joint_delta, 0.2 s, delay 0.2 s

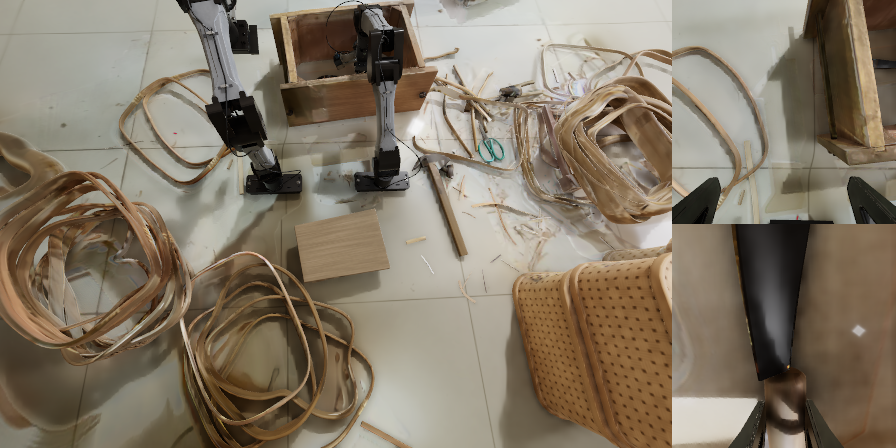R joints 6 144 124 -68 2 -85, 491 -151 21, 4 -2 -100, 100 1 4, 27. L joints 13 77 98 -84 6 11, 274 243 319, 47 1 -88, 1 -100 0, 92. Camera -414 5 898, 28 -3 -96, -4 -100 2

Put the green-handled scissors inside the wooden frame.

R511508523487490506517
